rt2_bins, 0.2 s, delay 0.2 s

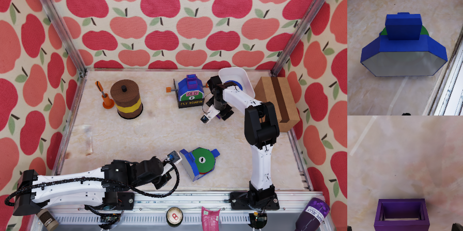R 432 -201 39, 16 -17 -97, 77 64 2, 89. L 96 49 163, 36 -65 -67, -87 -49 0, 0. Camera -141 50 963, 51 -1 -86, 0 -100 1

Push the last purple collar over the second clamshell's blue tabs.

0 128 128 128 128 129 128 12 128 128 128 128 128 128 255
